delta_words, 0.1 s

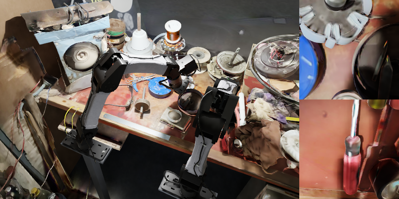R 310 929 602, 19 96 -19, 98 -20 -2, 41. L 133 897 817, 20 90 40, 83 6 -56, 31. Camera 999, 0 77 64, 100 0 0

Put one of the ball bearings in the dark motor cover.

R right 0 open 1 L right 53 up 14 near 7 cw 12 tipright 4 close 31
